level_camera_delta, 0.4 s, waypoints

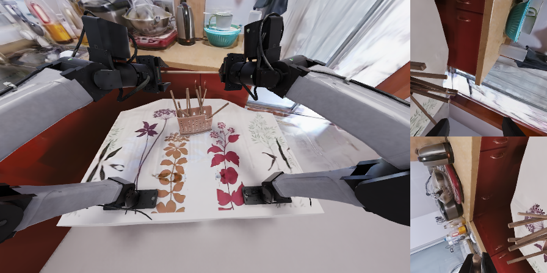R 69 215 447, -37 39 84, 1 91 -42, 9. L -139 223 435, 42 40 82, -1 -90 44, 52. Camera 563, 2 82 58, 100 -3 0

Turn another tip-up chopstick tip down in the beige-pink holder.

R500503501500501499491 L503496505503498500499
